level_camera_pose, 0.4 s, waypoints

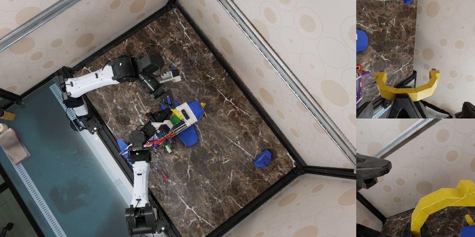R -33 1022 192, 71 1 70, 59 54 -60, 8. L -39 993 213, 59 51 -63, 34 -86 -37, 91. Camera 1346, 0 99 15, 100 0 0
R492755298571501570559554440008 L490748303559551437534414463091

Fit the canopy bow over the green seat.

R492753297571499570559555441000 L489748303559552439536415462092
